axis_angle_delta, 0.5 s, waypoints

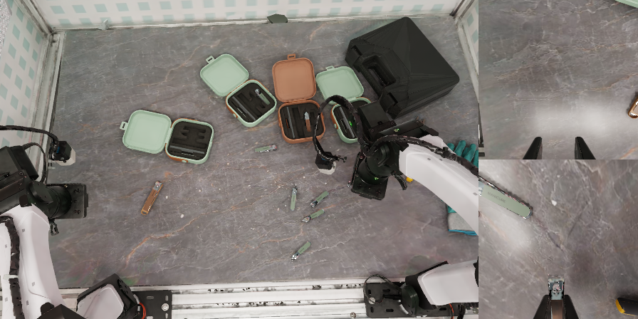R 240 -216 52, 2 1 -100, 94 -34 1, 11. L 215 394 102, 33 0 -94, -1 -100 0, 28. Camera -20 47 880, 37 1 -93, -3 -100 -2

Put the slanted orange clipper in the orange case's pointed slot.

right position: 10.1 4.0 2.7; rotation: 0.11 -0.10 -0.99 35.7; gripper: 0.3
left position: 0.0 0.0 0.0; gripper: 2.8
